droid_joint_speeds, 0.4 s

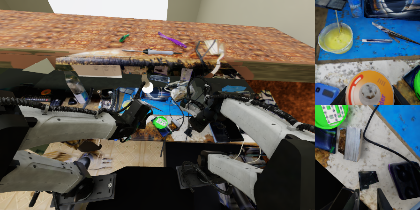R joints -9 61 36 -52 -13 -46, 196 -224 66, 25 18 -95, 62 -79 1, 25. L joints -49 82 33 -2 -27 -30, 272 34 55, 71 -12 -70, -17 -99 -1, 54. Camera -83 1 553, 65 -12 -75, -12 -99 5

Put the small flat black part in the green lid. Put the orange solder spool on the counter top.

[-0.26, 0.27, 0.10, -0.01, 0.04, -0.54, 0.57, 0.00, 0.00, 0.00, 0.00, 0.00, 0.00, 0.63]
